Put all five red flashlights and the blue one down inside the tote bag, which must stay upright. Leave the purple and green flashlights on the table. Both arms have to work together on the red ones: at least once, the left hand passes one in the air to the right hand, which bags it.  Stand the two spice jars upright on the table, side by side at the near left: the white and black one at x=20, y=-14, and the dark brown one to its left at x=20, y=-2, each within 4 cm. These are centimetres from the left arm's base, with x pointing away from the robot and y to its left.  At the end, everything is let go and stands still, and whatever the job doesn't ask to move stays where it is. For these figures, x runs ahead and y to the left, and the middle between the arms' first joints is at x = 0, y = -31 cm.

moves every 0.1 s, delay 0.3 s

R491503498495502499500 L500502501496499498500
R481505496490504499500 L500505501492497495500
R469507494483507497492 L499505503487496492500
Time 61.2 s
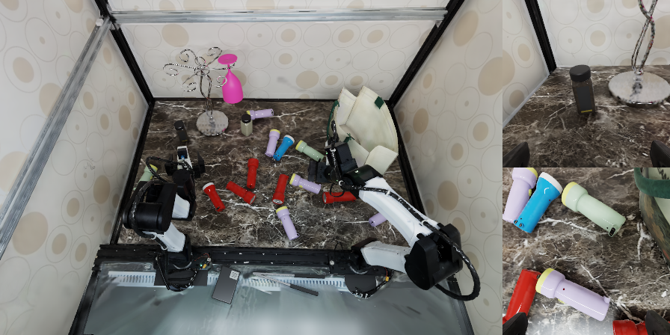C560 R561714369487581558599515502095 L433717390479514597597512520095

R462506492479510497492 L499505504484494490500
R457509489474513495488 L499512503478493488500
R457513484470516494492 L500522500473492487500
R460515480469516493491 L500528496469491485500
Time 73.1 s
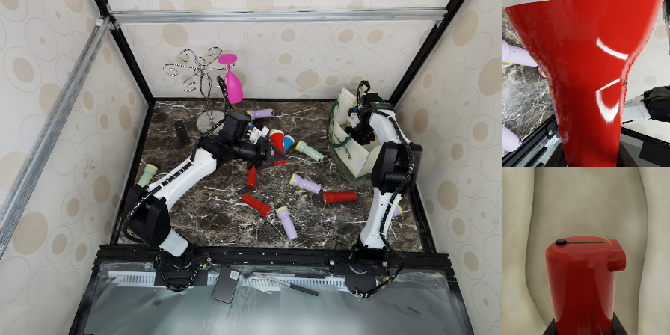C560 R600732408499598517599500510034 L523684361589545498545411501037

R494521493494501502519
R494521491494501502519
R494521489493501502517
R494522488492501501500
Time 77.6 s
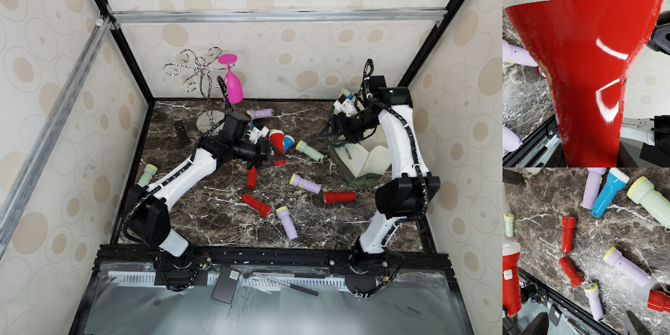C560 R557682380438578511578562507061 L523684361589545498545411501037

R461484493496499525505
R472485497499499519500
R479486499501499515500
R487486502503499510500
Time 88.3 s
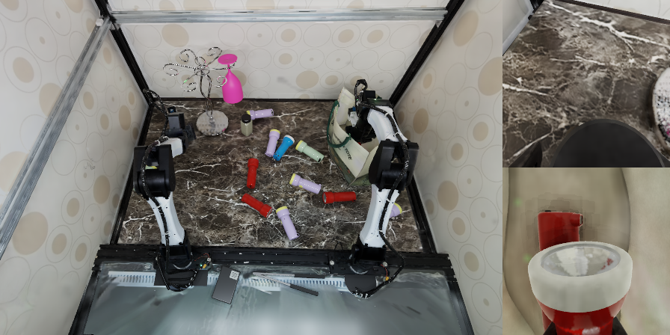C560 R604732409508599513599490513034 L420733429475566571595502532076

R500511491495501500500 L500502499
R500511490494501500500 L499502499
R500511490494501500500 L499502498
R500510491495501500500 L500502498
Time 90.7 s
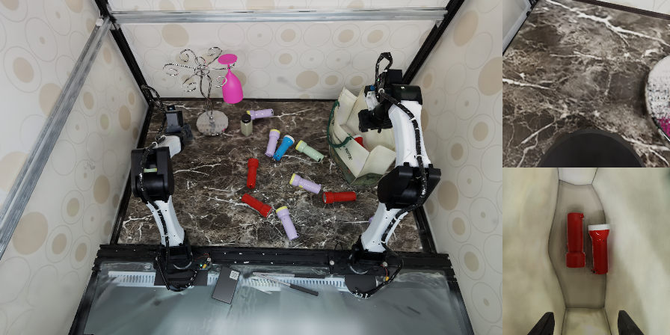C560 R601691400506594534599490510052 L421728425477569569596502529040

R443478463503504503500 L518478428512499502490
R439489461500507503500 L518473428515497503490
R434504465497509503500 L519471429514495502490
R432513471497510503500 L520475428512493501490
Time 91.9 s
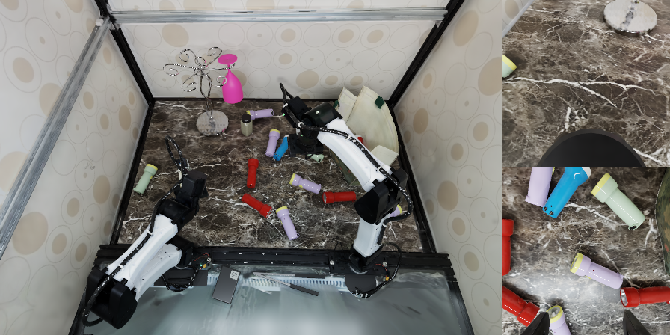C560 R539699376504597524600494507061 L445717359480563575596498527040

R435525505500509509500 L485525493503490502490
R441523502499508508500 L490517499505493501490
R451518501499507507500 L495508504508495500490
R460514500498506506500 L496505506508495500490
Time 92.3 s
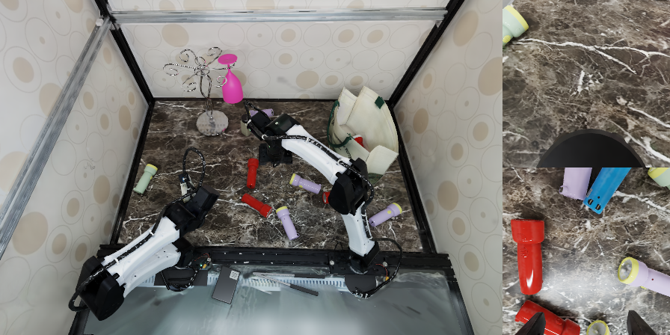C560 R517714377505598519600495499066 L443727349472569567593503536040

R473507498498504505500 L496504506507496501490
R480503498499503504500 L496504505507496501490
R489499498499502503500 L496500504507497501490
R491496499 L496498503506497501490
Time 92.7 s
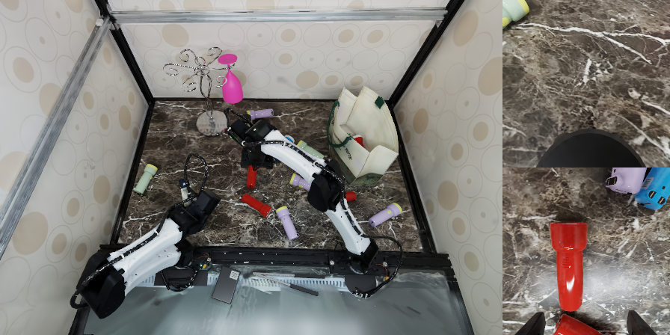C560 R502722378502598518600500493066 L442733349471569566592503538040

R493496499 L495498501504497501490
R494496499 L495498500503497502490
R494497499 L495498500503498502490
R494497500 L495498500503498502490
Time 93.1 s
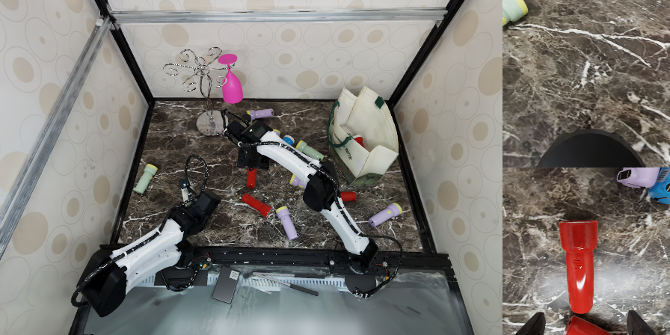C560 R500724377501599516600501491067 L442734350470567568592501539040

R494497500 L496498500503498502490
R495498500 L497499500
R498499500 L498499500
L498499501
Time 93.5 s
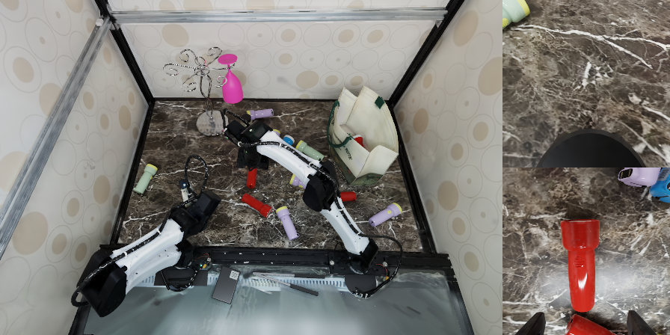C560 R499723377500599516600502491067 L442734350469566568592501540040

hold
hold
hold
R500511503
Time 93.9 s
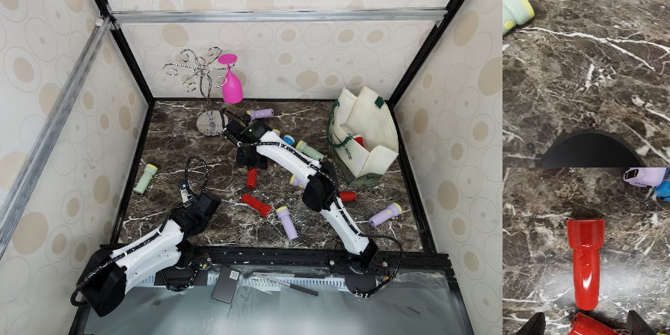C560 R498723377499599517600503491067 L441734350468565569591502541040

R499521505
R499531507
R499532509501501501500
R497530511
R496528511502501502500
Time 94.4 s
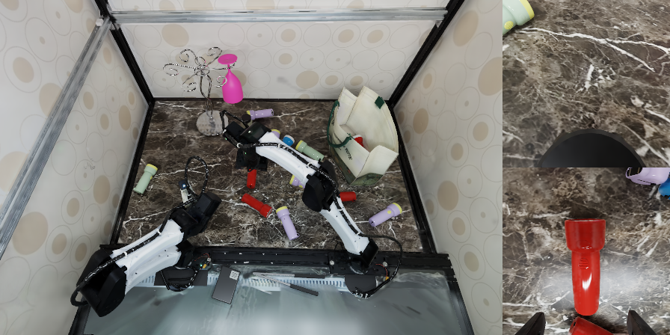C560 R499726377500599516600502491067 L441734350468565569591501541040

R496526512503500503500
R497527512502500502500
R500526510
R500520510
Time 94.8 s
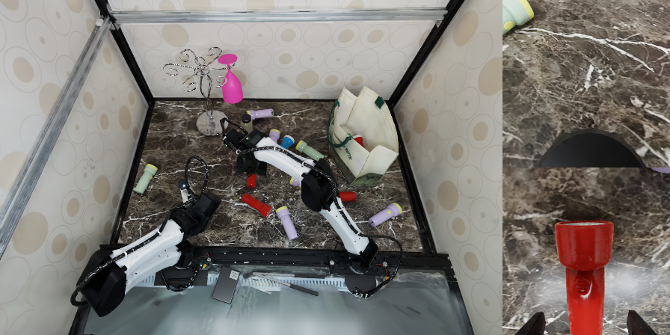C560 R498736378500599515600501491067 L441734350468565569591501541040

R502512508
R502507506
R503505505
R504505504
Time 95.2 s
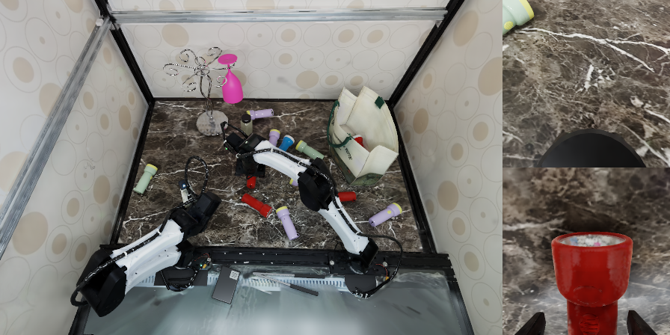C560 R497742379499599516600502491067 L441734350468565569591501541040

R504505504
R505505503
R505505503
R504504501
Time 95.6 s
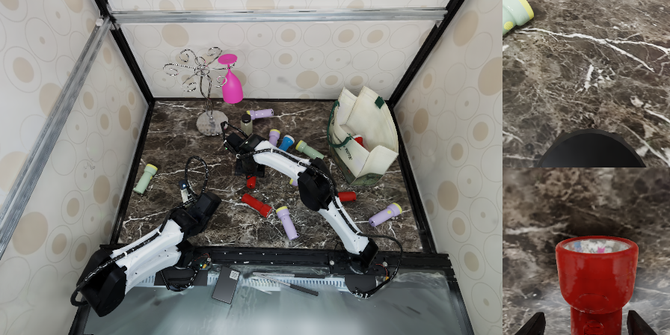C560 R496743380498599517599503491067 L441734350468565569591501541040

R501501501
hold
R499498500
R499498500
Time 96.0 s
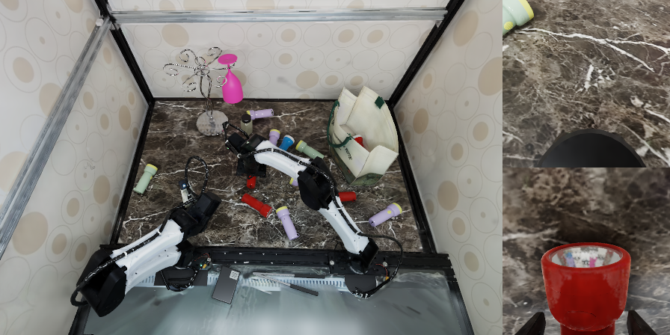C560 R498744381499599516600502491067 L441734350468565569591502541040

hold
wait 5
R500499500501501500484 L500501500500500499504
R500499501501501500484 L500503500
R500499501500501500471 L500503499500500500539
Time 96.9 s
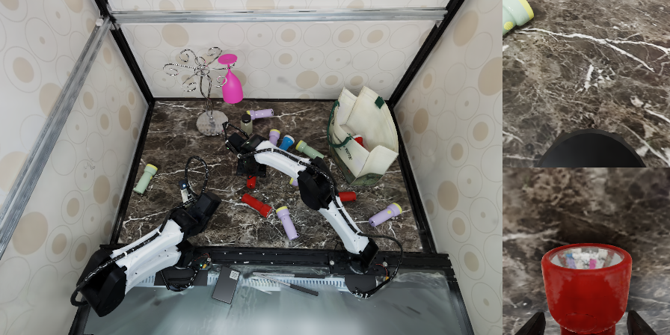C560 R498744381499599516600502491067 L441734350468565569591502541040

R501499501500501500479 L500503498499500500539
R500499501501500500460 L500503497499500500522
R500500501501500500466 L500503496
R500488500501500500467 L503493490
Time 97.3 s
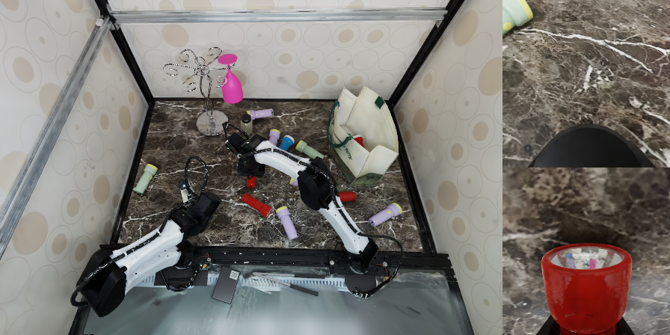C560 R498744381499599516600502491038 L441734350469564570591501541066

R500476499501500500467 L506482483
R503458498 L508465477
R506444497 L505453474499496500500
R521439496501500499490 L498451474497494502500
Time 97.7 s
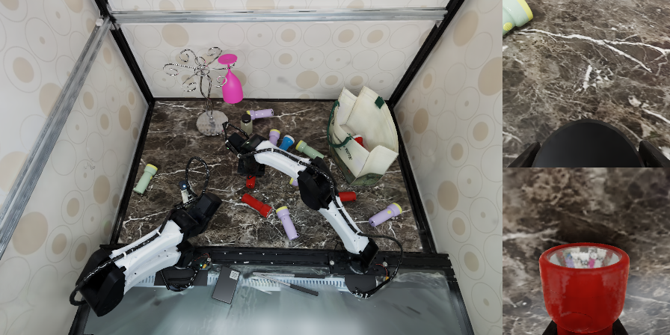C560 R498744381499599516600502491035 L442733349470564571592501539077

R534435494502499499490 L490455476496493505500
R551431494503498498490 L488464487497491507500
R563427497505496498490 L493471498498492508500
R570428499507495498490 L503480516501491509500
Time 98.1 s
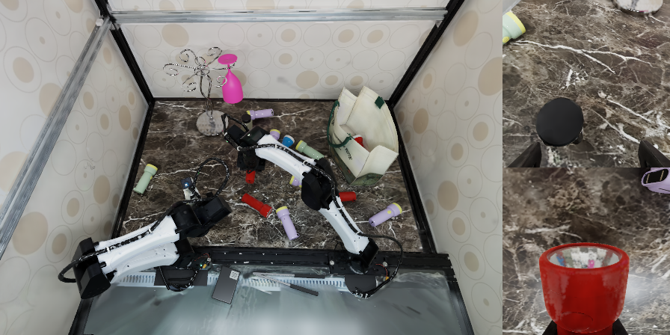C560 R499732380499599517600503491035 L450717345476564573593494536077

R571433499507494497490 L514485529503491508500
R570437497506493496490 L525490546506490508500
R569439496506492496490 L535492558508490506500
R572443497506492495490 L542496569510492505500
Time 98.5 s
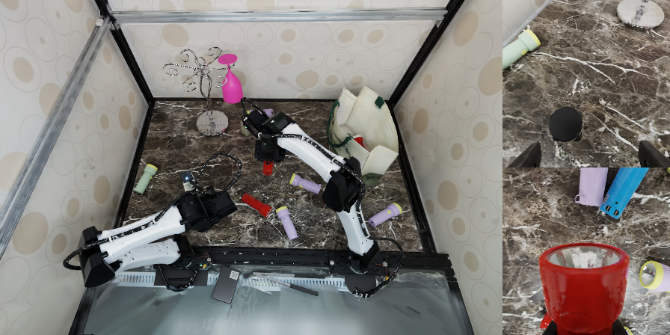C560 R517711380499598520600502492035 L451708346467562571591499542077

R575445498505491495490 L546500574510493504500
R578451503506491495490 L547503576510494503500
R578455508506490495490 L548507576509494503500
R577462515508489496490 L546512575507495504500
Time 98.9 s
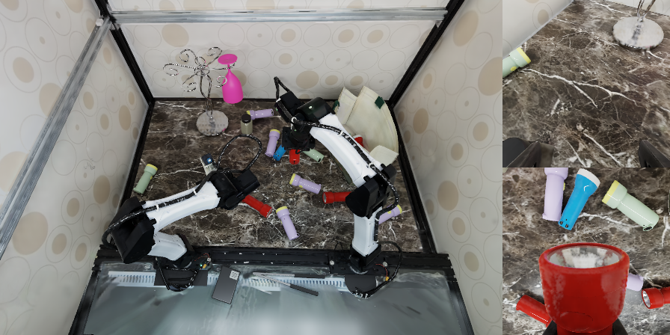C560 R538693380500596527600501495035 L463708364454555570585505552077

R575467520509487496490 L544516573505496504500
R569478524509486497490 L541518570504496504500
R562484529509485498490 L539520567503496505500
R550489532510485499490 L533520558501497505500
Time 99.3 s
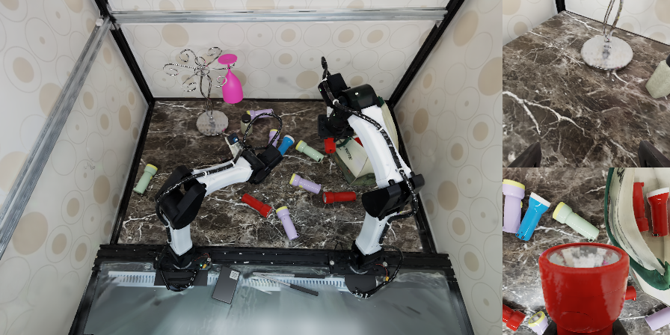C560 R566682384506595530600495496035 L481712388449548571582501558077

R540493534510485499490 L527520549499497506500
R529498534509486500490 L518518537497497507500
R521502532508488500490 L513517529496498508500
R512499526508490501490 L505516517495498508500
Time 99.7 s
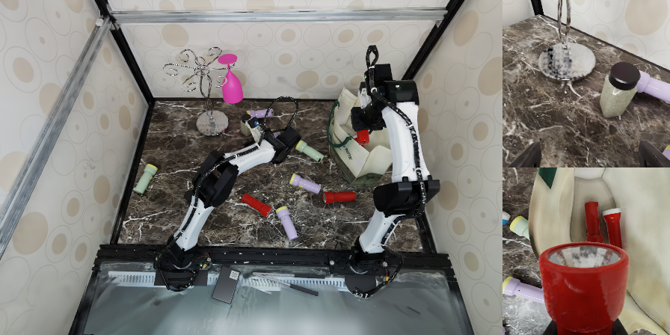C560 R591679391508594534600491501035 L497717411447544573580495560077

R506495521508492501490 L500516510494498508500
R500493515507493501490 L496513503494499507500
R498493512506495501490 L493512499494499507500
R496493510506496502490 L492512496494499506500
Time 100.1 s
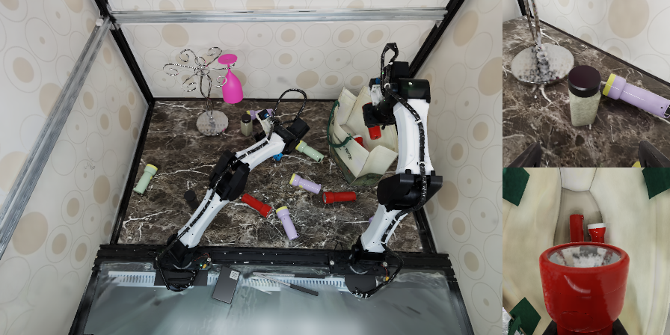C560 R600681397507593537599490508035 L505719422446541573579494562077

R496492509506497502490 L492511497495499506500
R496492509506497502490 L493511497495499505500
R497493508505497502490 L494511498496499504500
R497494507504498502490 L495510498496499504500
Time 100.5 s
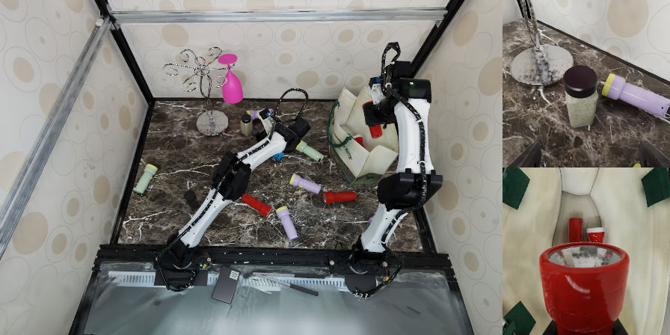C560 R600681398506592538599489510035 L505720423445541572578497562077

R498495504503499501490 L497508499497499502500
R499496503 L498503499
R500498501
hold
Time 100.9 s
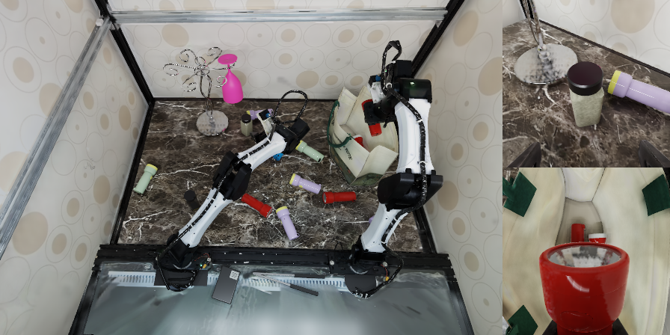C560 R600680400504591541599490512035 L504722422442541571578502562077

hold
hold
hold
hold
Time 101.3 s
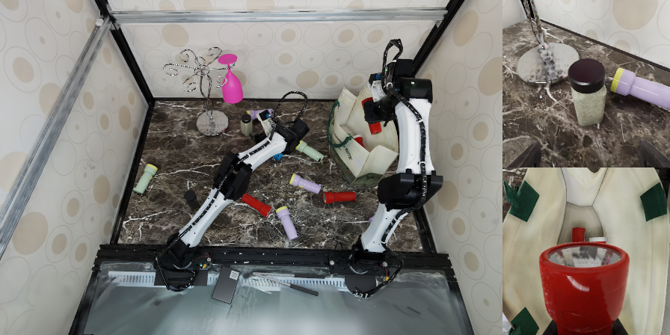C560 R599679401504590543599490512035 L503723422442542570578504563077

hold
R501513500497500500490 L494504508
R502525500495500501490 L487509515
R503545501492501501490 L480515522
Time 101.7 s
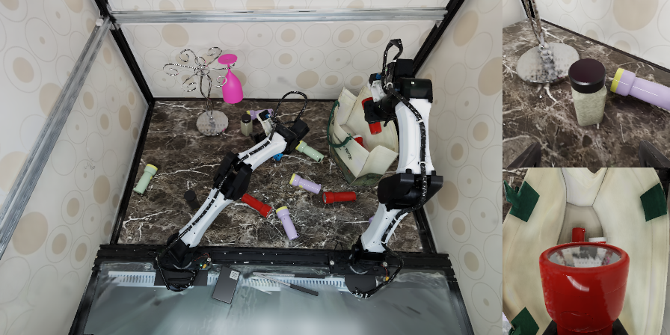C560 R599679401504590543599490512035 L503723422442542570578503563077

R504557501489501501490 L478514526
R504565504489501501490 L483507527502502498500
R504570508489501502490 L490503526502503497500
R501577513489501502490 L494501525502504497500
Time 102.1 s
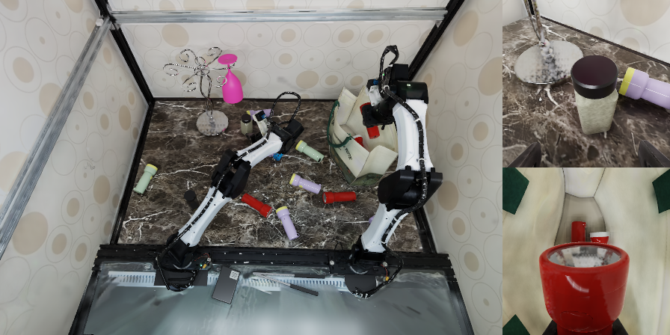C560 R600688400503593536599492512035 L498729426439541568576506565077

R499579516489500503490 L495502524502505497500
R496569517492500503490 L495506520501504497500
R494559517494500504490 L496508517499504498500
R493546513496500503490 L501503512500504498500
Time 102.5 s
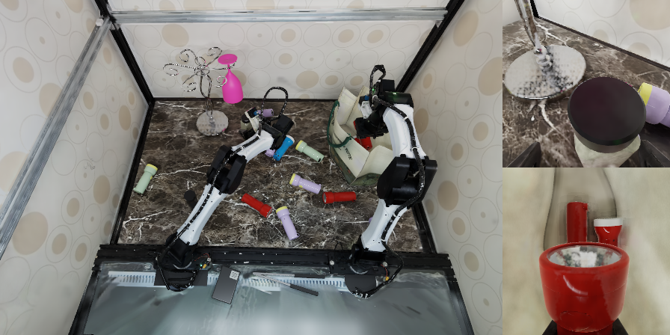C560 R602710402502597524599495512035 L491731433439540568575504566077

R493539510497500503490 L506503507499504498500
R494530506 L508504504499504498500
R495526503 L508505503499504498500
R495520498497501501490 L507505502499503498500
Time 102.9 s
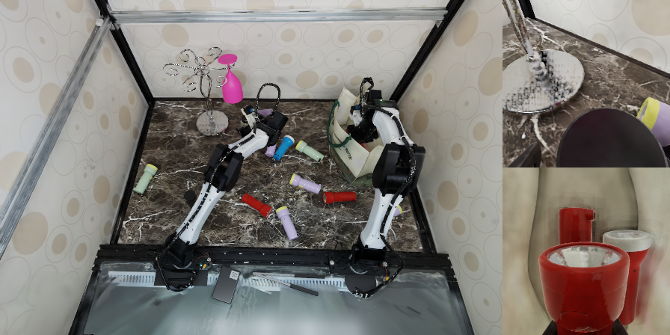C560 R601728408499598518599498512035 L488732438439540569576503565077

R496516494497501501490 L507505502499503499500
R496514492496501501519 L506505501498503499500
R496513492496501501519 L504504500
R496512492496501501517 L503504500
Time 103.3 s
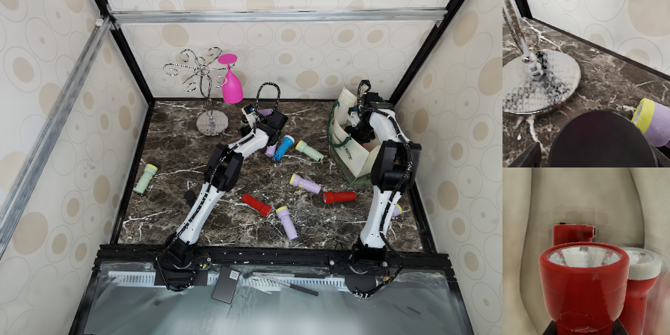C560 R601733411499598519599499513035 L488732438440540569576502564077

R496512490495501501500 L501503499
R496513489495501501500
R496513489495501501500
R496513489495501501500
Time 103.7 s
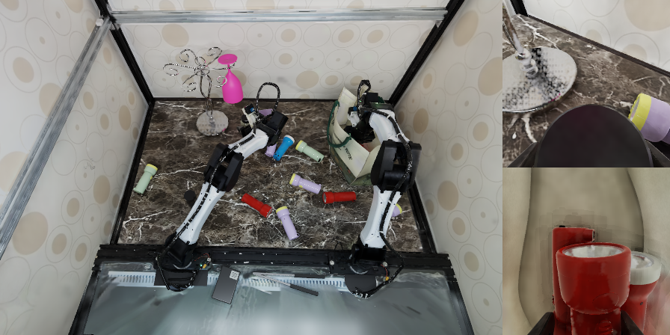C560 R601733412499598520599498512052 L489733439442542570578503563077

R496510490495501501500
R496506493496501501500
R497504495
R497503496
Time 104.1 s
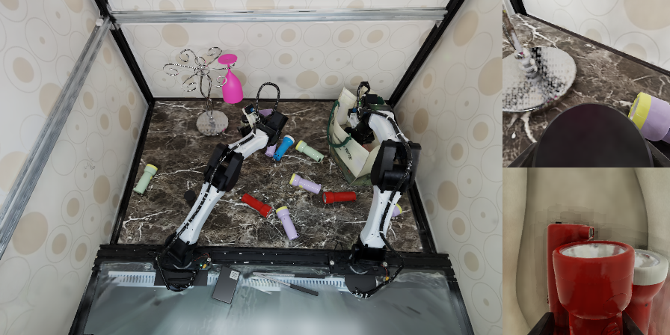C560 R601735411499598519599499512052 L489734439442542570578503563077

R497502497
R498501498
R498501498
R498501498
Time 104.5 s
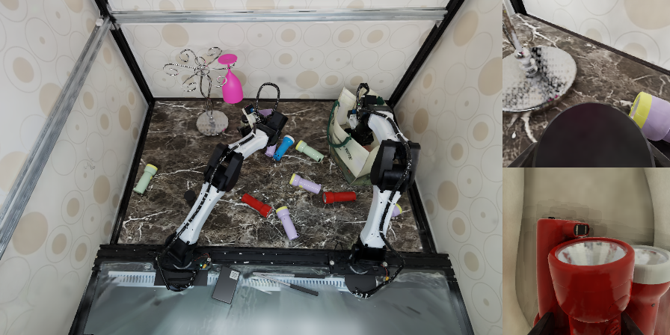C560 R601736410498598517599500511052 L489734439442542570578503563077

R499501498
R499501498
R499501498
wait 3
R501489495501499499500 L500499500501500500480
R502477491 L500499500501500500480
R504458485503500498500 L500498501501500500470
R506440482506500497500 L500495502501499500480
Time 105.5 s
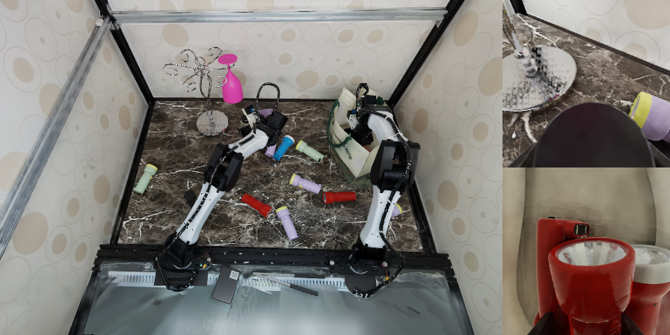C560 R601736410498599517599500511052 L489734438442542570578503563073

R508416483512500496500 L500495502501500500460
R510402486516500495500 L500495502501500500461
R509397490518499495500 L503483499501500500462
R508396495520499495500 L506471496501500500462
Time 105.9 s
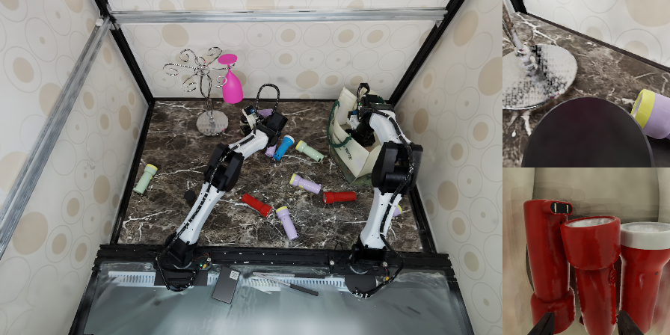C560 R600729404498599514599501511052 L489735438442542570578504563039

R504406494519498495500 L507457487502500499462
R500416490517497494500 L509446478503500499490
R493432480514492493500 L507444460504500498490
R488442473513489492500 L503447448505499498490
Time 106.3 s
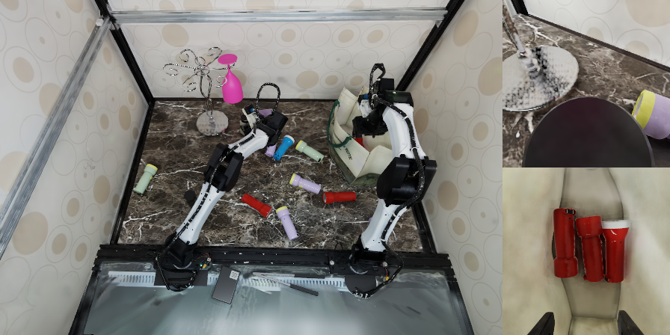C560 R599702402499596528599497512052 L489733438442543569578505563039

R481454459511483490500 L497456431506499498490
R475463451510478489500 L493463424507498498490
R471473445508474487500 L489469416508499498490
R471479447507472487500 L488469415509499497490
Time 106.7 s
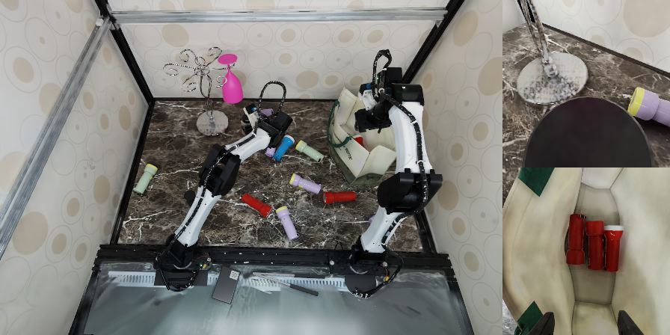C560 R594686395500593536598493521052 L491721426444544570579504561039

R477491452505470486500 L484474413509502498490
R483502457502468485500 L481478413508505498490
R490517464499467483506 L474491414506513500490
R495527469496465483506 L471500418505518501490
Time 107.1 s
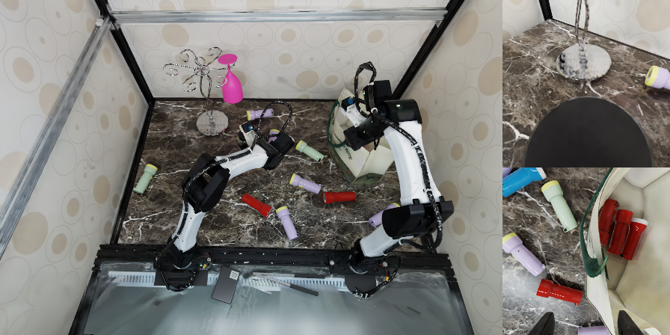C560 R580681377497593536586485548052 L489714398447544573581501558039

R501537477494464482507 L470509430503523502490
R505542483493463483505 L476513443503526502490
R508545490493464484506 L484518459502523502490
R510547496494464485500 L491522469501519503490
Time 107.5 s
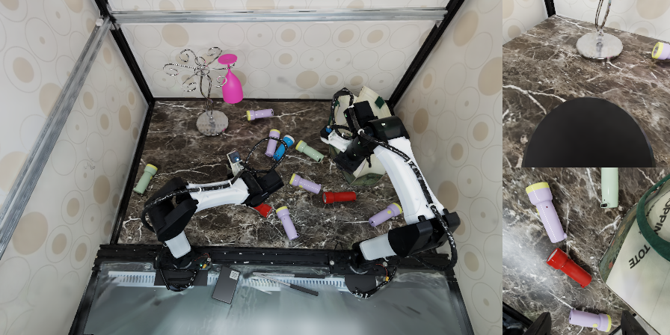C560 R573691361499597523561483577058 L479714369461543581590500544039

R510543502495467486505 L499527484501512502490
R509541506496470487500 L502532492500507502490
R507532509498475490500 L503528498501503500490
R507526510500478492500 L505523500
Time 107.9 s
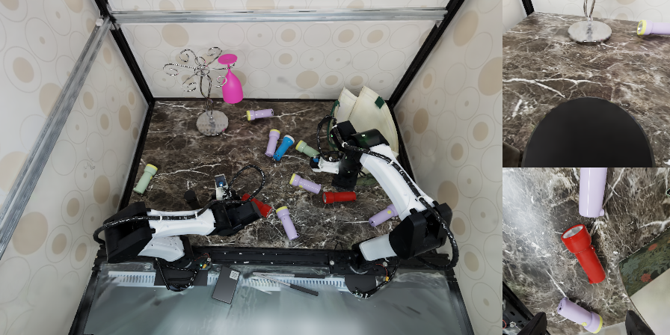C560 R574709353508600505528493596065 L472720354480542589598501521039

R506516511502484494500 L505517500
R505510511503488495500 L504515500
R504503512505492497500 L502513500
R504499511505495498500 L501513499
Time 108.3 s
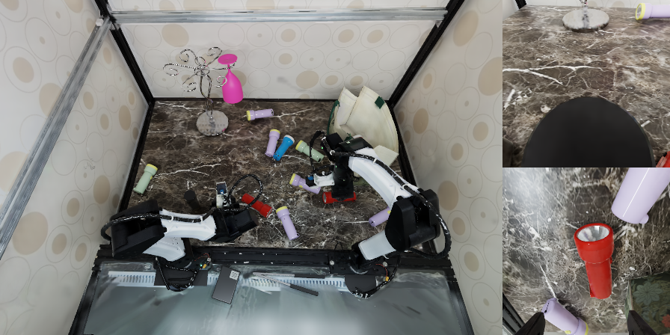C560 R576722350517598497504503600067 L471729353482542589598503518039

R504497510505497499500 L500509499
R503496509505498499500 L500506499
R504496509505499499500 L499504499
R504496508505499499500 L499504498
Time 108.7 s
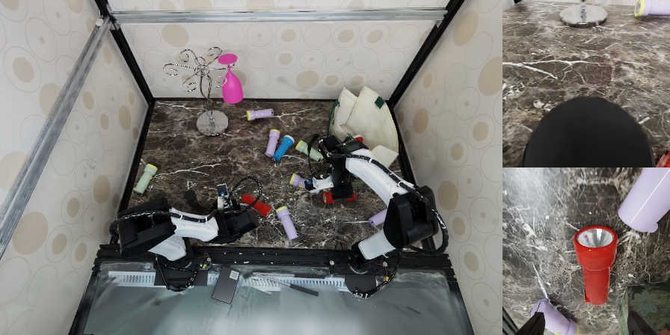C560 R576724351520598497496504600067 L472732353483541589598501518039

R503497507504499499500 L498504498
R503497505503500500500 L497504498499501503490
R502497503 L497504498
R501497502 L498502498
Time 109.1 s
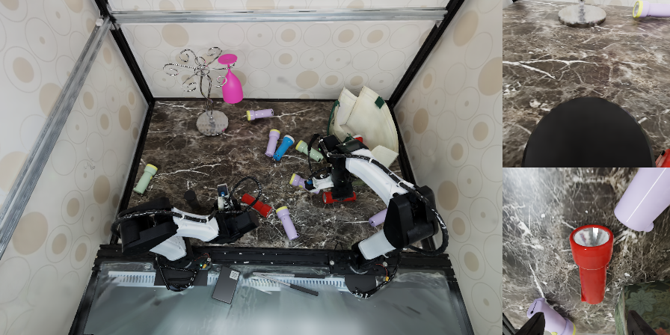C560 R577724352520598499495502600067 L473733354484541590598500518039

R501497501
R501498500
hold
hold
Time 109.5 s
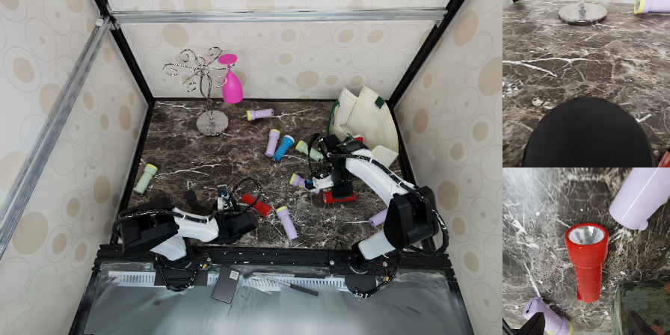C560 R577724353521598501494500600067 L472734353484541590599502517039

hold
hold
R500510500500499500500
R500520500
